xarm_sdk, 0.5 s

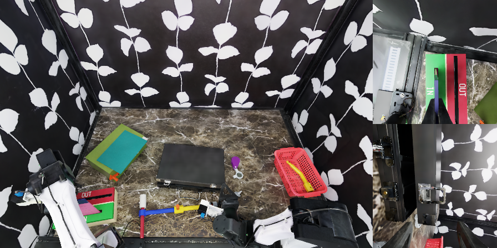R 197 -108 86, 97 9 -22, 22 -2 97, 55. L 101 467 207, -6 45 -89, 98 18 2, 4. Camera -114 51 893, 64 -1 -77, 0 -100 1
right.set_servo_cartesian([197.3, -108.1, 85.7, 102.8, -2.5, 94.8])
right.set_gripper_position(515)
left.set_servo_cartesian([101.2, 467.1, 207.5, 178.5, -27.2, 100.9])
left.set_gripper_position(33)

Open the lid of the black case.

right.set_gripper_position(520)
left.set_servo_cartesian([103.6, 467.2, 180.4, 178.1, -27.1, 101.1])
left.set_gripper_position(0)
